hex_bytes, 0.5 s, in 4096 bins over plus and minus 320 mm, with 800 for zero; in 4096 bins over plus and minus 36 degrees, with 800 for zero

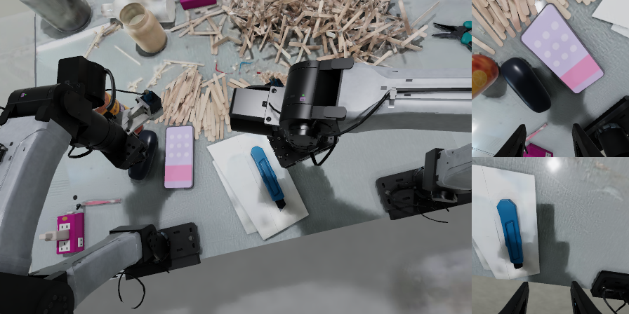R 32 562 130, 0 100 0, 92 0 40, 45. L -312 572 144, 0 100 -1, 73 -1 -68, 48. Camera 705, -16 97 20, 99 16 0

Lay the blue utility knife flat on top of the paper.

done
